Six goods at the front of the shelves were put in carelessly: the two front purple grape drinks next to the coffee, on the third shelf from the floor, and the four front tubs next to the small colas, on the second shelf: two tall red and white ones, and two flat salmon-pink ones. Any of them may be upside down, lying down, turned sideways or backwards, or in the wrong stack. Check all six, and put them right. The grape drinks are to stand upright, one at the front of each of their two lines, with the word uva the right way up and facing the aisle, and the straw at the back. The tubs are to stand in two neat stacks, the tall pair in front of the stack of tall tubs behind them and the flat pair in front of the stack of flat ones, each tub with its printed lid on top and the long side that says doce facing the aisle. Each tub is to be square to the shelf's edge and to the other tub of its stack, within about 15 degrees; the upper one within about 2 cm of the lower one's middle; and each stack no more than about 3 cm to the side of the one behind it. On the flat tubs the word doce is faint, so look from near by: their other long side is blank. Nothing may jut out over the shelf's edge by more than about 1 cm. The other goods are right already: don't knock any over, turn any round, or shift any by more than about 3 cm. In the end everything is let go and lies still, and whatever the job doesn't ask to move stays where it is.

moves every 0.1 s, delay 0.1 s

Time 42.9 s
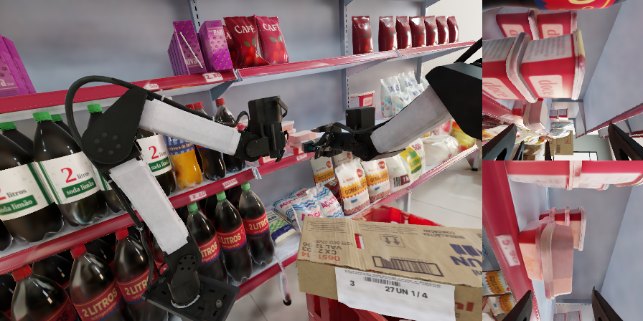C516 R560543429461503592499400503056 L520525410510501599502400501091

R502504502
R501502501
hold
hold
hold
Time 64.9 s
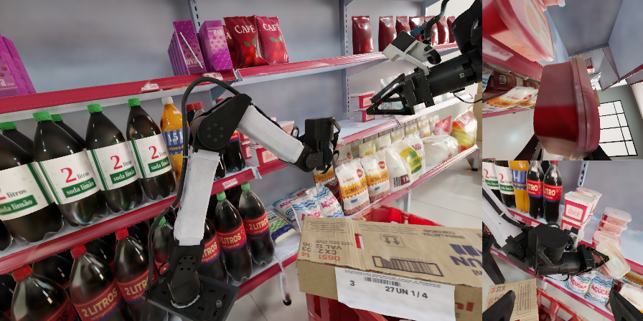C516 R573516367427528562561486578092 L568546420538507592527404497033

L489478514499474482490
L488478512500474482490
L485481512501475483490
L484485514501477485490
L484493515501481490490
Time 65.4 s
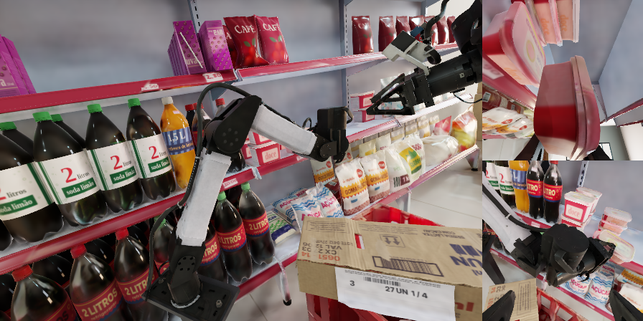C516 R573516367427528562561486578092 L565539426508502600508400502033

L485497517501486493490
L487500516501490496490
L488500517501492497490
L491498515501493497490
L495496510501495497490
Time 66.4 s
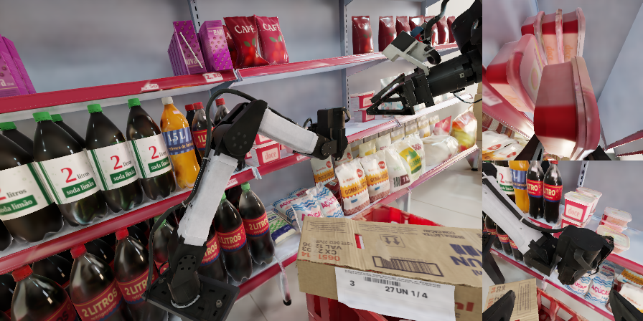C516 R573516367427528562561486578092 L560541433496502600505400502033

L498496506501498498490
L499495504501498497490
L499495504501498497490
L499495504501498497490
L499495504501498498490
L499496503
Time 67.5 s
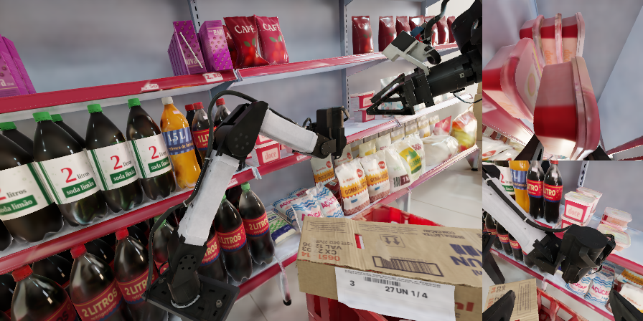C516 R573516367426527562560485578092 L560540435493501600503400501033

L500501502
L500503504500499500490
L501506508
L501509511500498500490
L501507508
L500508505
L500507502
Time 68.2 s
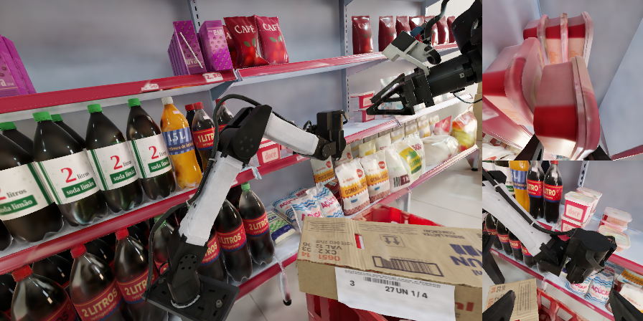C516 R573516367426527562560485578092 L560544438491501600504400501033

L501506501500499499490
L500508501
L500510500
L500508500
L499507500
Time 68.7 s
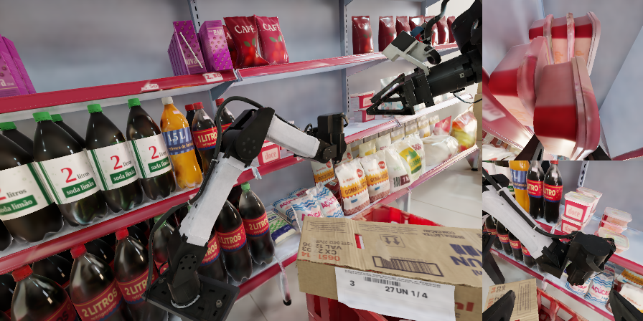C516 R573516367426527562560485578092 L560545439490501600502400501033

L499507500
L500507499
L499507499
L499506499
L499506499
L500506499499500501535
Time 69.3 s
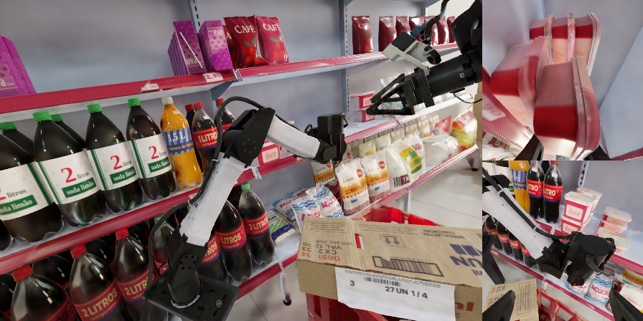C516 R573516367426527562560485578092 L560545439490501599502400501033

L500505499499500501535
L500504499499500502523
L500503500
L500503500
L500504499
L500503500
L500504500
L500503499
L500503499
L500503500
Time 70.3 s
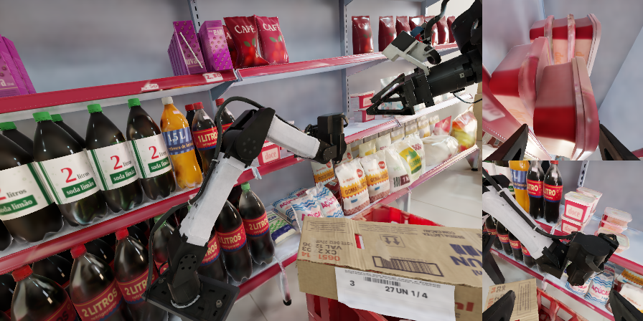C516 R573516367426527562560485578092 L560545439490501599501400501067

L500502500
L500502500
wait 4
L503501497500502501500
L506502495
L513501490500505501500
L519500486500508500500
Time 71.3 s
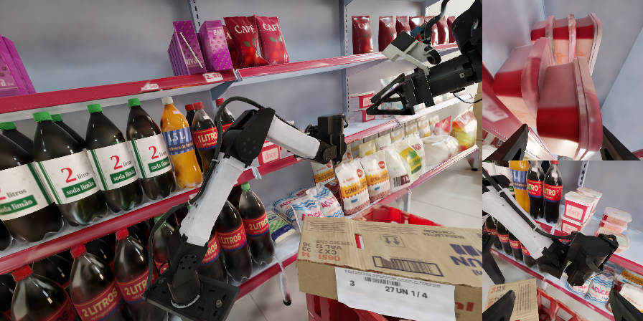C516 R573516367426527562560485578092 L560546439490501599503400501067

L524500481500510500500
L528500477500511499500
L524500480500509499500
L518499485500507499500
L511499492500505499500
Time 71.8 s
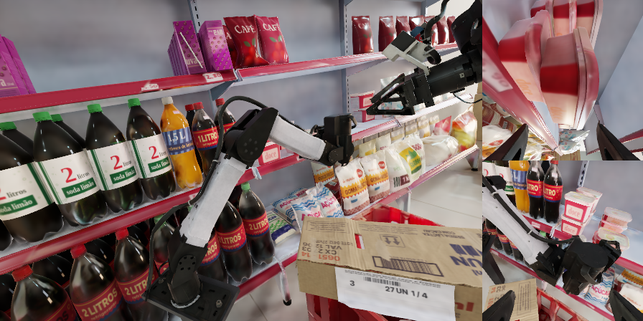C516 R573516367426527562560485578092 L567546433498501600503400501067

L508499495500504499500
L507499495500503499460
L506499495500503499460
L505499495500502499460
L505499495500502499477
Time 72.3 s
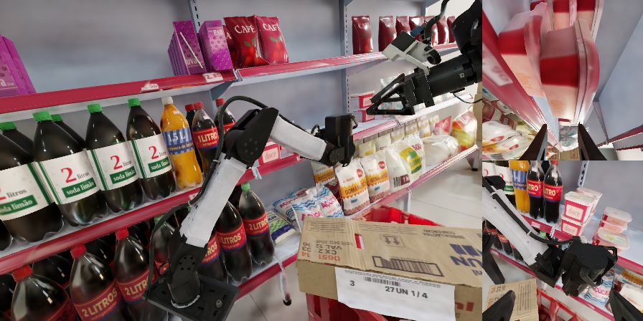C516 R573516367426527562560485578092 L567546433500501600503400501009

L505499495500502499491
L504499496
L502499498
hold
hold
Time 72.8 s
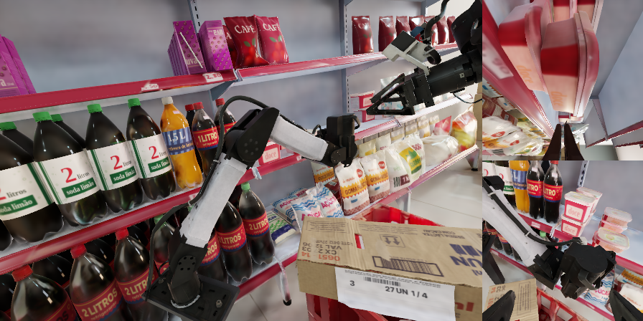C516 R573516367426527562560485578092 L569546431502502600503400501002

L498499502
L497499504
L493499509501499500500
L490499514501498500500
L487498517501497500500
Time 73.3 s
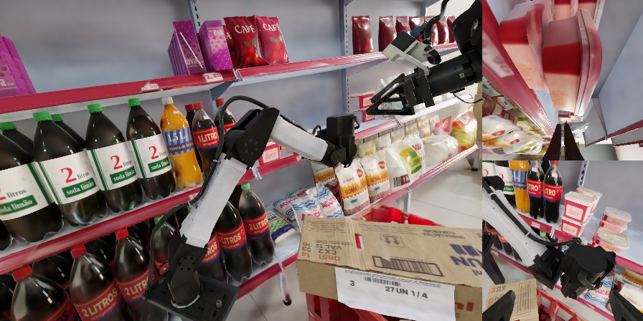C516 R573516367426527562560485578092 L569547431503501600502400501002

L484498521500496500500
L483498522500496500500
L485498520500497500500
L488497516
L488497515
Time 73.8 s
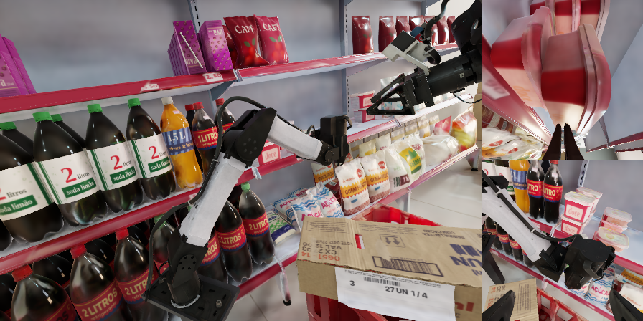C516 R573516367426527562560485578092 L565547437500502600503400502002

L488497514501497500500
L488497514501497500500
L487497513501497500500
L488497513501497500500
L488497513501497500500
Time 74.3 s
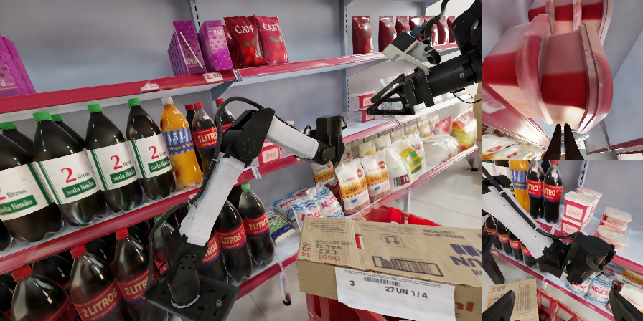C516 R573516367426527562560485578092 L563547440499502600503400502002

L489497511501497500500
L491497509
L492497507
L492497507
L492497507
L492497507
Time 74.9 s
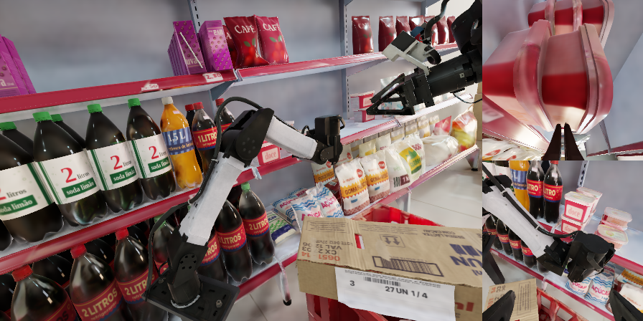C516 R573516367426527562560485578092 L562547442498502600502400502002

L493498506
L496499504
L498499501
hold
hold
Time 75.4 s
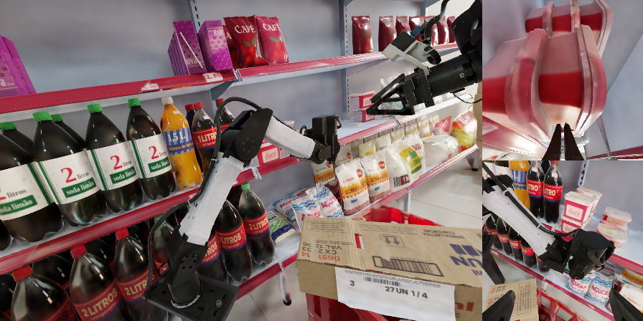C516 R573516367426527562560485578092 L561546443497501600503400501002

L505500494500501500500
L510500490500502500500
L519500479500505500500
L527500470500507501500
L525500472500507501500
L520499474499506506500
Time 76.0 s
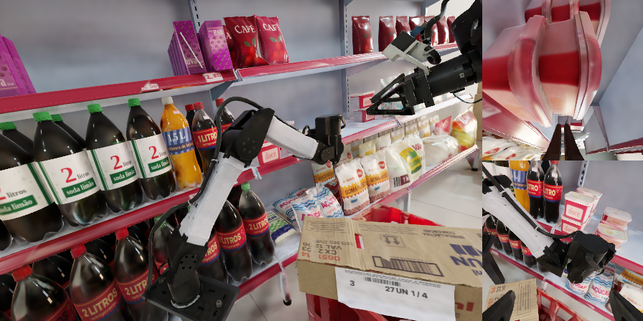C516 R573516367426527562560485578092 L566546437502501600503400501002

L513498478498504511500
L506496480498504518500
L502492480498504521500
L499487481498503523500
L498483483499503524500
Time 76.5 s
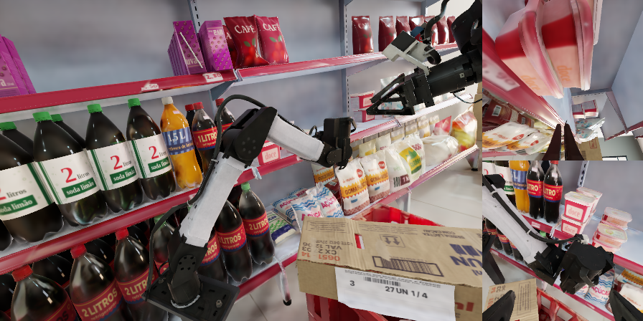C516 R573516367426527562560485578092 L567549432506506600527404505002

L497484484499504524500
L497488485499504526500
L497490486499504526500
L498492487499504526500
L498493488499505526500
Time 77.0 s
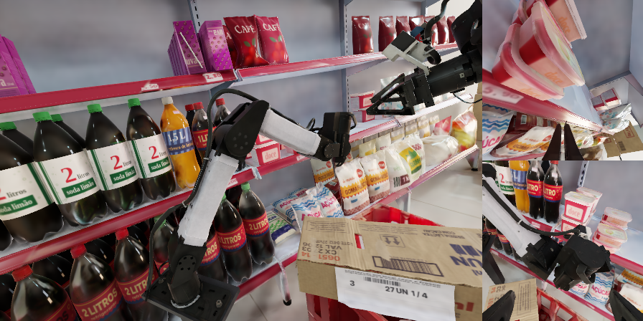C516 R573516367426527562560485578092 L565548429506511599557418506002

L498493489500505526500
L498493490500505526500
L498494491499505527500
L498496493499505528500
L498496494499505527500
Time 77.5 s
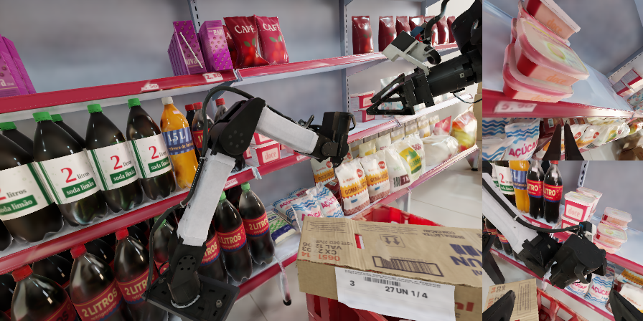C516 R573516367426527562560485578092 L562550428505515599584446504002

L498497497499505527500
L497498499499505527500
L496499501500505526500
L496501503500505526500
L496499503500504519500
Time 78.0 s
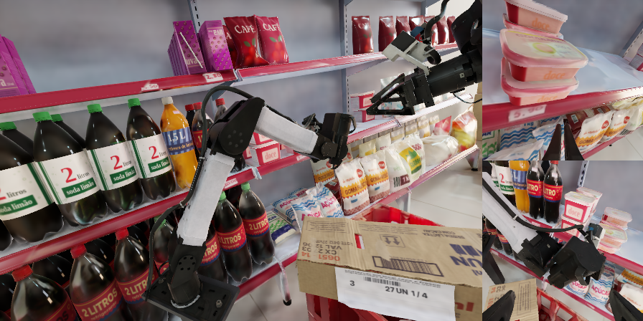C516 R573516367426527562560485578092 L561553428506518598597474499002

L497498504500503515500
L498499504500502513500
L498501504499502513500
L498502505499502513500
L499503505499502512500
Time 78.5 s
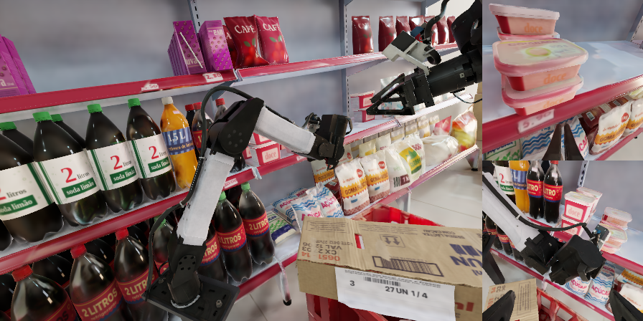C516 R573516367426527562560485578092 L559554430504519598600494497002

L500504505500502512500
L501503503500502508500
L502504502499501505500
L503504501499501503500
L503504500
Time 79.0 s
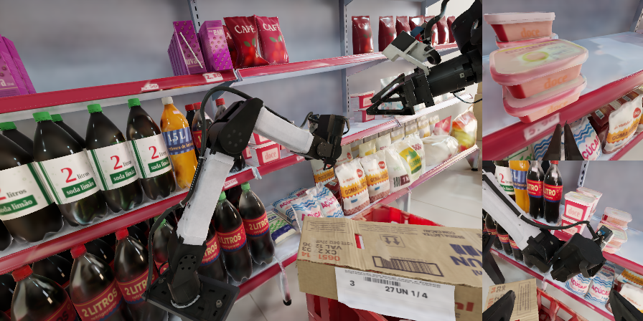C516 R573516367426527562560485578092 L559554431504520598600502496002

L503503500
L503503500
L503503500
L503502501
L503501501
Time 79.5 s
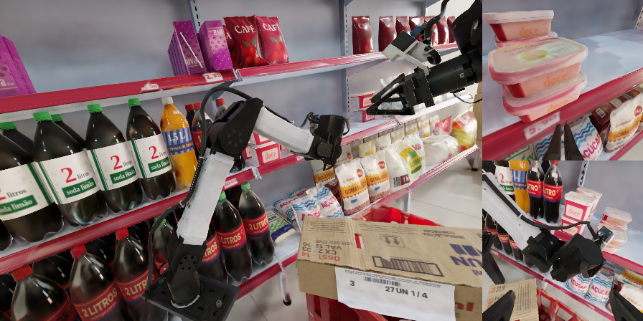C516 R573516367426527562560485578092 L559554431504520598600503495002

L503501501
L502500500
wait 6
L500501504
L499501509
L497502517
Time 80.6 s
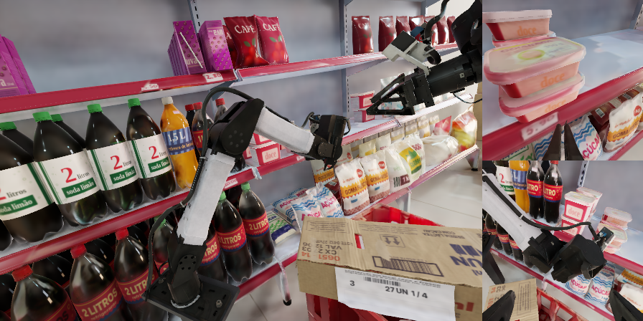C516 R573516367426527562560485578092 L560554432504520598600503495002

L494502522
L494501521
L495499517
L497498513
L498498511
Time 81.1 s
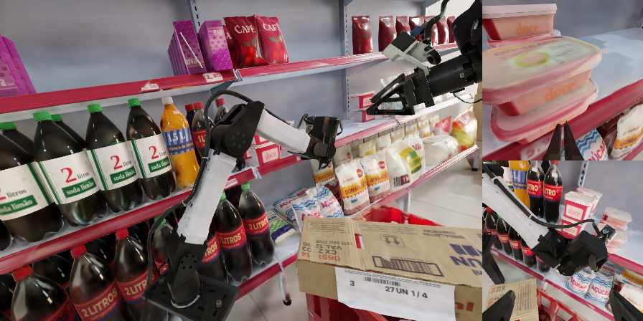C516 R573516367426527562560485578092 L557556439504521598600503496002

L497498511
L496498511
L494497512
L492496514
L492496512
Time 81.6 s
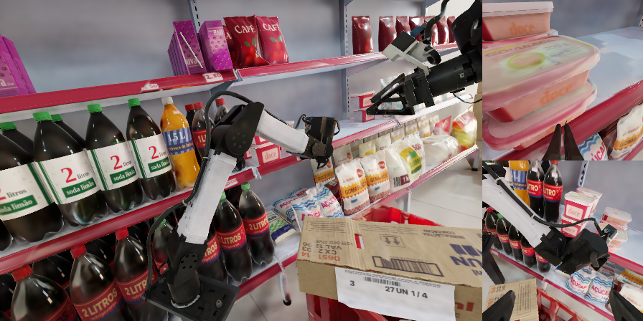C516 R573516367426527562560485578092 L557556441505522597600503494002

L494497509
L496496506
L497496504
L497497504
L497496504
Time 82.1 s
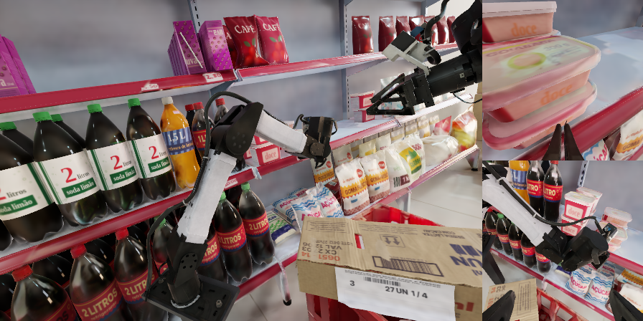C516 R573516367426527562560485578092 L557556443505522598600503494002

L496497504
L496497503
L497498502
L498499501
hold
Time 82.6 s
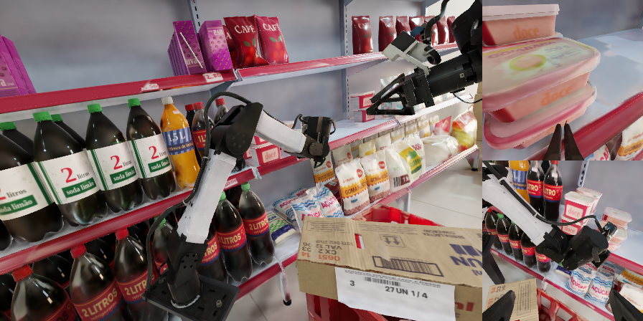C516 R573516367426527562560485578092 L556556444505521598600503495002

hold
L500497496
L501495493
L502490482
L504486472
L499483460500500498500
L497479450501501495500
L494478454501501494500
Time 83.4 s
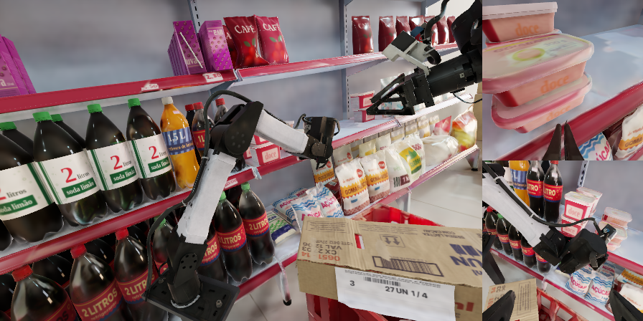C516 R573516367426527562560485578092 L556555436504521598600505495002

L485481457501500493500
L477488458500500493500
L473491458499501493500
L469490462500501493500
L464491467501500494500
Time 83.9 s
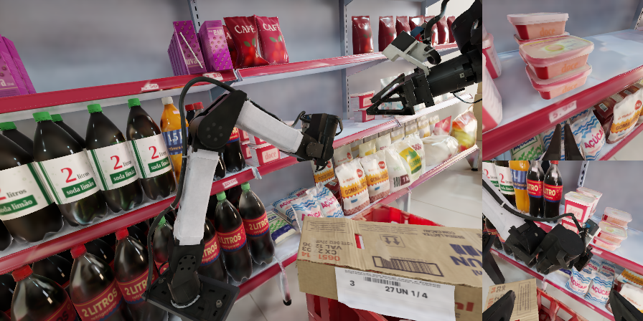C516 R573516367426527562560485578092 L549551422506521598600500494002

L461494470500499496500
L459498475500498499500
L459500479500498500500
L461501482500498501500
L469501486
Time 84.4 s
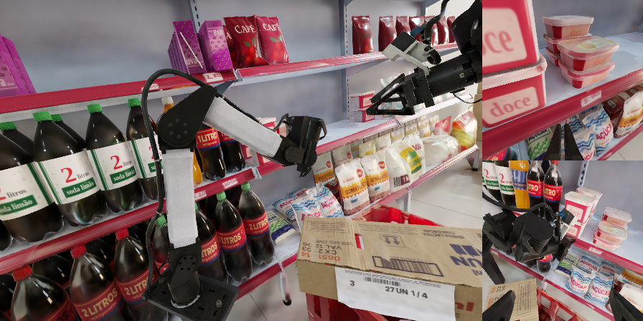C516 R573516367426527562560485578092 L533550415504521598600500496002

L474501493501498501500
L476503498
L476505500500498503500
L479505500499498504500
L484503498
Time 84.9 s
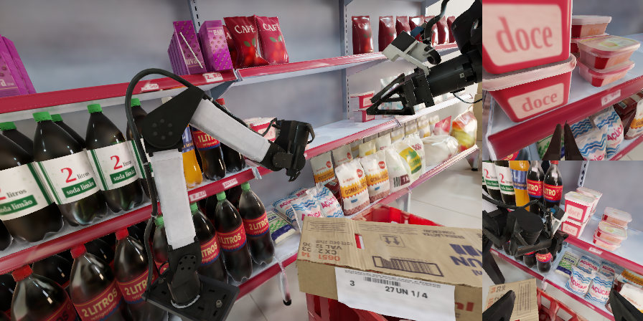C516 R573516367426527562560485578092 L526551416500520598600500500002

L487502497
L490502498
L492502500
L494503501500501501500
L495505502
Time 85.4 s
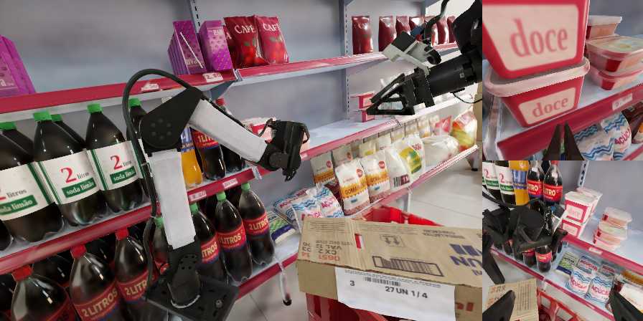C516 R573516367426527562560485578092 L523550418498519598600500502002

L496507499498502502500
L497509497498502503500
L499509495498503503500
L499509495498503503500
L499509495498502503500
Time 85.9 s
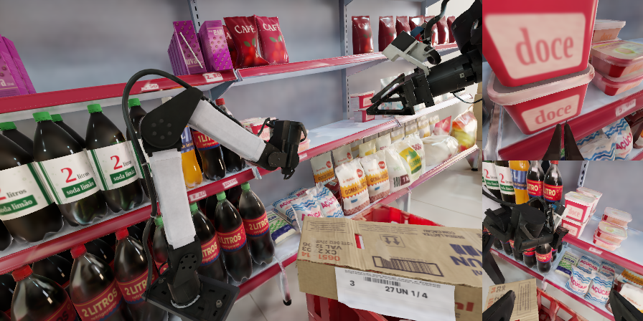C516 R573516367426527562560485578092 L522550419498518598600501502002

L499509495498502502500
L499507495498502502500
L500505496
L500501497
L500498498
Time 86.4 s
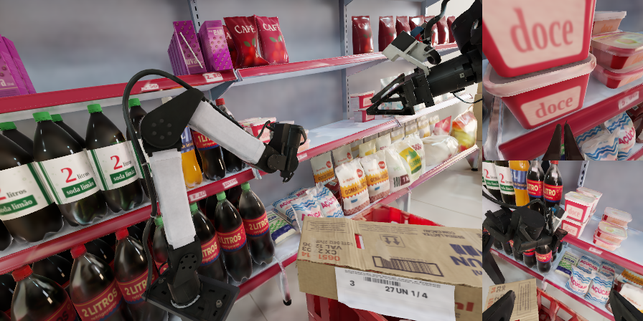C516 R573516367426527562560485578092 L522552419498520598600503501002

L499498498
L499497499
L499497499
hold
hold
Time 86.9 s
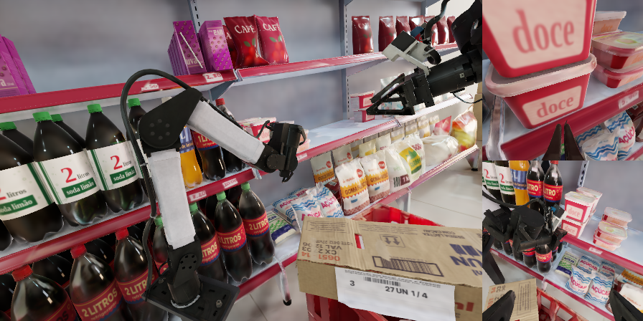C516 R573516367426527562560485578092 L522552418498520598600503501002

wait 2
L501501503
L501502506
L500503512
L501504515
L501506518
L502507516
L503507515
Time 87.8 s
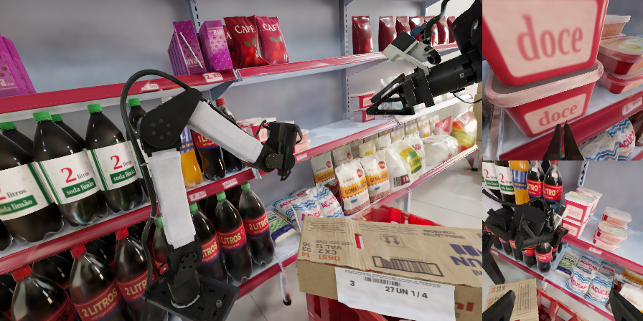C516 R573516367426527562560485578092 L520552422498520598600501501002

L503504514
L503503514
L503503514
L503502514
L504502511
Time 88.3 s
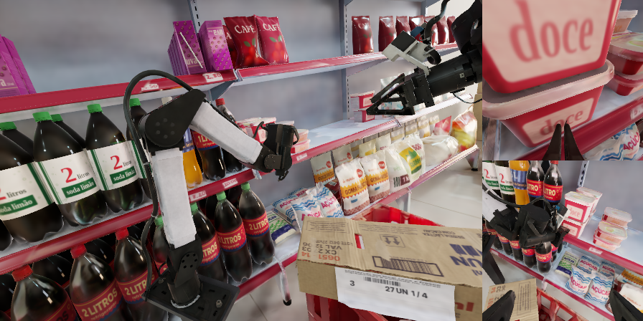C516 R573516367426527562560485578092 L520553424499521598600502500002

L504501510
L503501510
L503501509
L503501509
L502501509
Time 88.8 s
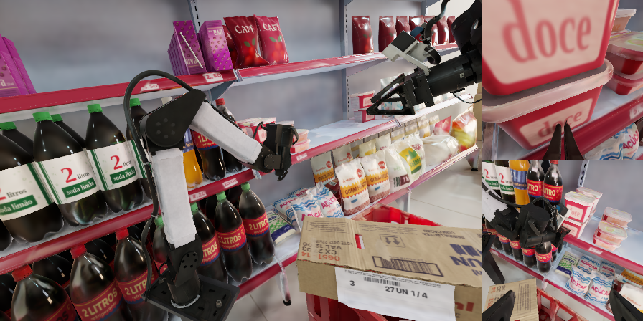C516 R573516367426527562560485578092 L520553425500521598600502499002

L502500508
L500498506
L499497505
L498497503
L498497502
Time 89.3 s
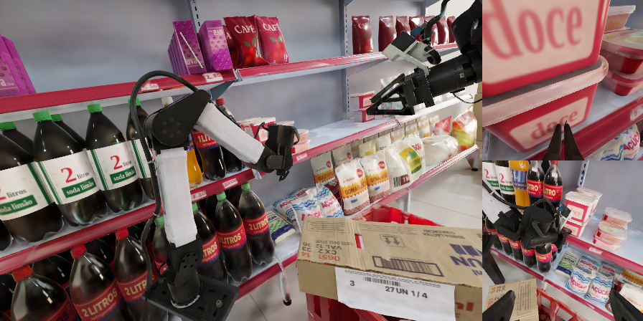C516 R573516367426527562560485578092 L521554426500521598600503499002

L498497502
L498498501
L498497501
L498498500
L498498500
L498498500
L498498500
L498498500
L498498500
L498498500
L498498500
L498498500
L498498500
L498498500
L499496497
L501494493
L503489481501499499540
L505485470500500499540
L502474461503499500540
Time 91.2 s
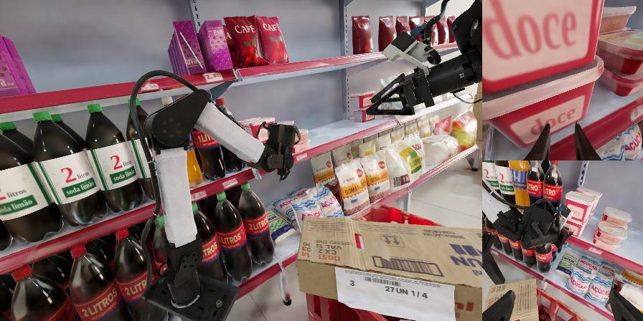C516 R573516367426527562560485578092 L520553424496521598600506503041

L503466458506499501533
L503456459509499505521
L499450465510496510505
L497442470509496512500
L497438471507496514500
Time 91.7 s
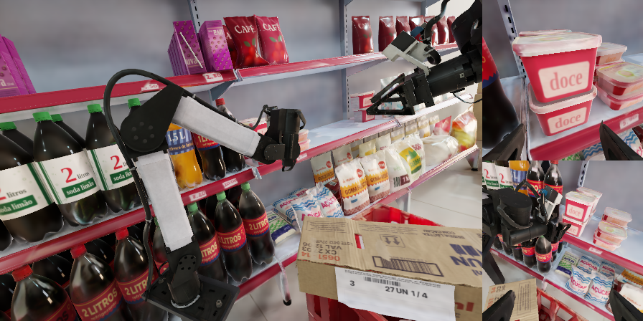C516 R573516367426527562560485578092 L518533413486506599599505513073

L497435472506499512500
L498436473504501511500
L498437475503503511500
L500437476503505510500
L498437478504507510500
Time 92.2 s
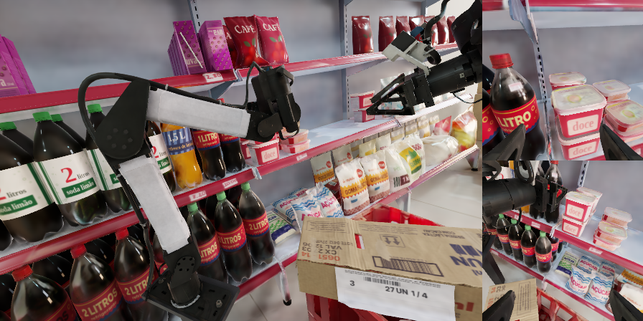C516 R573516367426527562560485578092 L512504405477497597597503523073

L498437479504509510500
L495437479506510510500
L494435479508510507500
L491436480510510508500
L491436481511510509500
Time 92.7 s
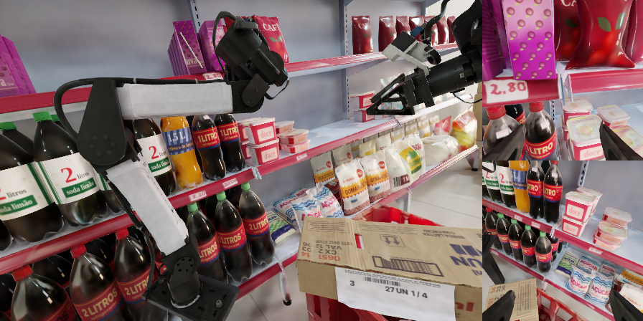C516 R573516367426527562560485578092 L503478399477492597597498523073

L492444491511506510500
L494451500511502509500
L503468505509501510500
L512482507507501512500
L521491508506502513500
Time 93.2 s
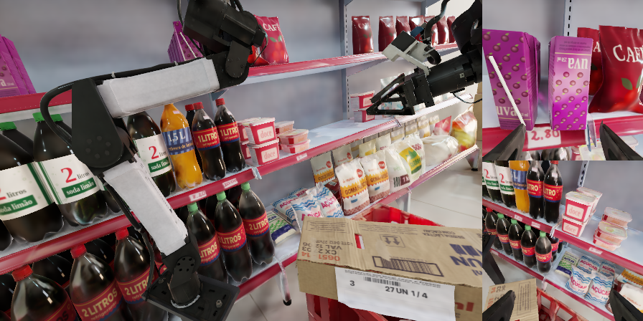C516 R573516367426527562560485578092 L493463398471487595596495528073

L521492508506503512500
L519491506506504510500
L518490502507505508500
L520491501507506508500
L522493501506507509500
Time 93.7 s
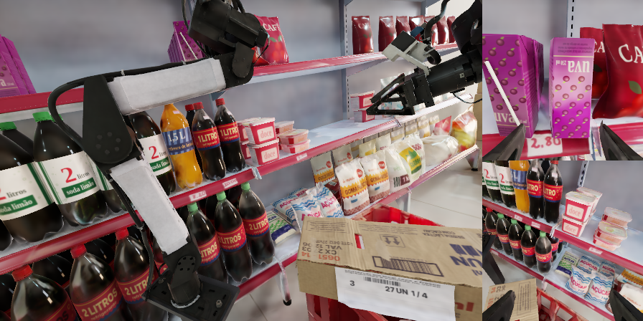C516 R573516367426527562560485578092 L493463401468487594595497532073

L521493500506507509500
L520492500506507508500
L520492500506507508500
L518493500506507507500
L515494499505505505500
